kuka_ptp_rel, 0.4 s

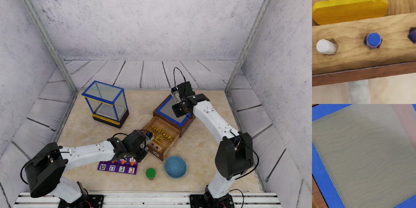R joints 19 97 87 -48 3 -9, 411 -170 185, 51 12 -85, 43 -90 12, 34. L joints -52 88 49 -21 -4 -7, 229 23 63, 36 -36 -86, -71 -71 0, 40. Camera -141 -46 879, 65 0 -76, 0 -100 0

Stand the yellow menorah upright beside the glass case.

R: PTP_REL {A1 1.02, A2 6.78, A3 5.34, A4 -8.84, A5 -9.85, A6 -31.33}
L: PTP_REL {A1 -1.59, A2 -19.67, A3 -3.40, A4 -9.27, A5 -10.60, A6 -18.07}
L: GRIP(60.1)
